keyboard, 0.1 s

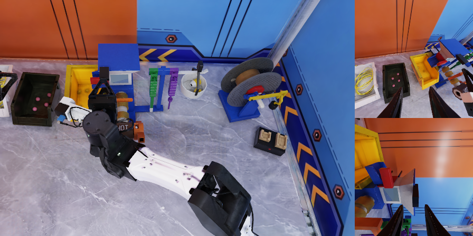R -118 598 438, -12 2 99, 1 -100 2, 35. L -345 554 413, 35 48 81, 94 -23 -26, 44. Camera 847, 12 85 51, 99 -14 0

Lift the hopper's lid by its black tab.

R> x1
